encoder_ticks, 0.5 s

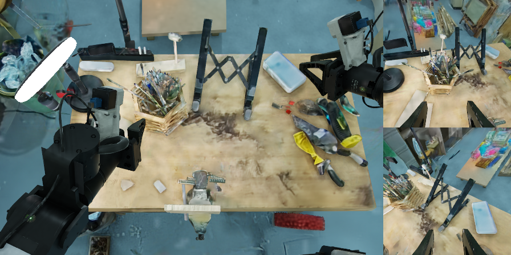R joints -14 85 74 -34 -44 -21, 404 -250 255, 67 55 -50, 53 -82 -19, 36. L joints -27 58 53 -25 -2 -9, 305 120 257, 79 -36 -50, -35 -93 11, 50. Camera 65 22 816, 37 -3 -93, -8 -100 0
1888,3015,2892,1665,1546,1806,36,1736,2712,2656,1759,2020,1945,50

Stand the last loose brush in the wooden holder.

1888,3015,2892,1665,1546,1806,36,1739,2707,2673,1751,2026,1950,50
